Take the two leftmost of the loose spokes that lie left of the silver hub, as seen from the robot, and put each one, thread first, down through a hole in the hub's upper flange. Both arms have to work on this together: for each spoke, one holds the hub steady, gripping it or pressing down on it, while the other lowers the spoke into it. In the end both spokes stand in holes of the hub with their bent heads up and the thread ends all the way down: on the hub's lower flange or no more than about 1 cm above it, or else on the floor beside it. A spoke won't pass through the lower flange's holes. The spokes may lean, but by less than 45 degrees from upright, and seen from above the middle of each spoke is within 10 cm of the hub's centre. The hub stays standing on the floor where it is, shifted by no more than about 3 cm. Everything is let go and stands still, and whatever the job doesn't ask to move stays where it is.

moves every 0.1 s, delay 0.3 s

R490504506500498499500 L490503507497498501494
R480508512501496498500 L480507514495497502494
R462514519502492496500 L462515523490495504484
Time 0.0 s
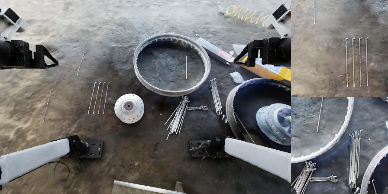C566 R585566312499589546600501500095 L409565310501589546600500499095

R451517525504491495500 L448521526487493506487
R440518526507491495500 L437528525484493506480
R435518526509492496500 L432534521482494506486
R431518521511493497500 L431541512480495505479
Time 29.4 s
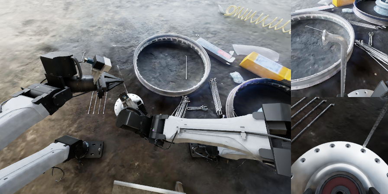C566 R475618289455560566582499557061 L474585305589533530532500405002

R497509501 L501505500
R497509501 L500505503
R497509501 L500503504
R497509501 L500502503
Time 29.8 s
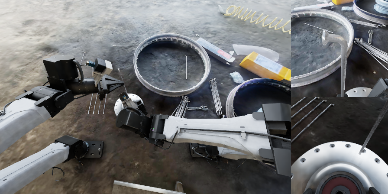C566 R475618289455560566582499557061 L474588303589534530532499405002

R497509501 L500503503
R497509501 L500503502
R497509501 L500504502
R497509501 L500504502
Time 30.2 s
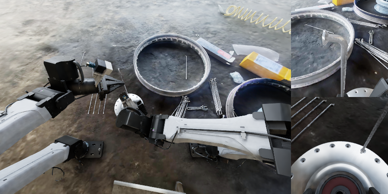C566 R475618289455560566582499557061 L474588304589533531532501405002

R497509501 L500504502
R497509501 L500504502
R497509501 L500504502
R497509501 L500503501
R497509501
R497509501
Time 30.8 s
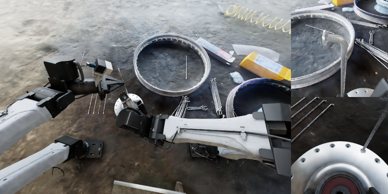C566 R475618289455560566582499557061 L474588304589533531532501405002

R497509501
R497509501 L499501501
R497509501 L500501502
R497509501 L500503502
R497509501 L500503502
R497509501 L499504502
R497509501 L499504503
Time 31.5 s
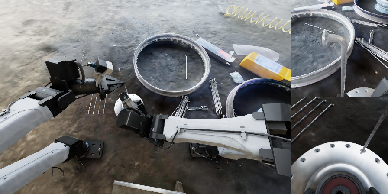C566 R475618289455560566582499557061 L474589304589533530532500405002

R497509501 L499505502
R497509501 L500504502
R497509501 L500505501
R497509501 L500506501
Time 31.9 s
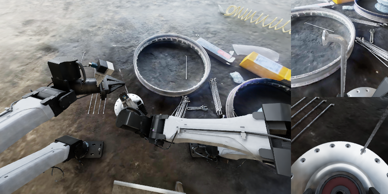C566 R475618289455560566582499557061 L474590305589534530532500405002

R497509501 L499506500
R497509501 L499506500
R497509501 L499505499
R497509501 L499505499
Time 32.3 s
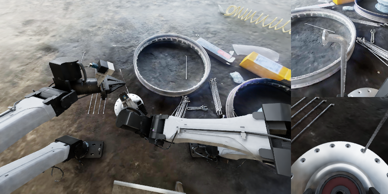C566 R475618289455560566582499557061 L475591305589533531532501405002

R497509500 L499505499
R497509500 L499505499
R497509501 L499505499
R497509501 L499505499
R497509501 L499504499
R497509501 L499504499
R497509501 L499505499
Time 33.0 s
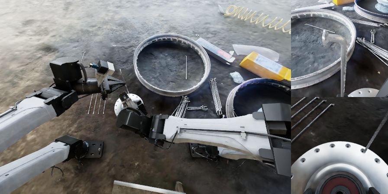C566 R475618289455560566582499557061 L475591305590532531532501405002

R497509501 L499504499
R497509501 L499504499
R497509501 L499504498
R497509501 L499504497
R497509500 L499504497
R497509501 L499505497
R497509501 L499505497
R497509501 L499505497
R497509501 L498505497
R497509501 L498505497
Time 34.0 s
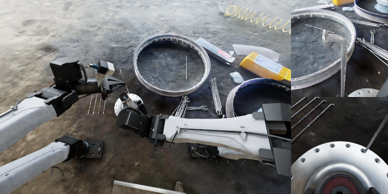C566 R475618289455560566582499557061 L475591305590532530532501405002

R497509501 L498505497
R497509501 L498505497
R497509501 L498505497
R497509501 L499505498
R497509501 L499505498
R497509501 L499505498497499501498
R497509501 L499505498497499501498
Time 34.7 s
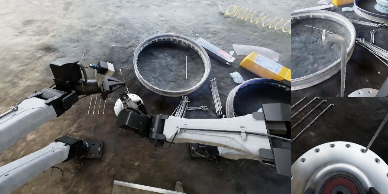C566 R475618289455560566582499557061 L475591305590531530531502405002

R497509501 L499505499497499501498
R497509501 L499505499497499501498
R497509501 L499505499497499501498
R497509501 L499504499497499501498
R497509501 L499504499497499501498
R497509501 L499504499497499501498
R497509500 L499505499497499501498
R497509501 L499505499497499501498
R497509501 L499505499497499501498
R497509501 L499505499497499501498
R497509501 L499505499497499501498
R497509501 L499505499497499501498
R497509501 L499504499
R497509501 L499504499
R497509501 L499504499
R497509501 L499504499
R497509501 L499503499
R497509501 L499503499
R497509501 L499504499
R497509501 L499504499
R497509500 L499503499
R497509501 L499504499
R497509501 L500499500
R497509501 L500495501
R497509501 L500490502
R497509501 L500486502
R497509501 L501484502
R497509501 L502481500
R498509501 L503478499501502497498
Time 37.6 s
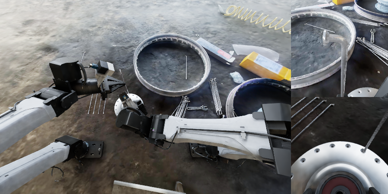C566 R475618289455560566582499558061 L474591305589533531532501405002

R499509501 L503476498502503497498
R500509501 L504475497502503496498
R501509502 L505474495503503496498
R502509502 L505474495503504495498
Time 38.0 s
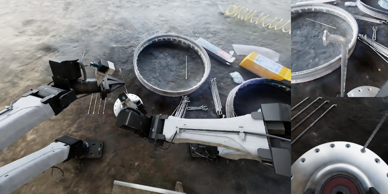C566 R474618289453560565581499559061 L474591306587537532534499406002

R502509502 L505474496504504495498
R503509502498502498490 L505474497503504494498
R503509503498502498490 L506474496503504494498
R503509502498502498490 L506474496504504494498
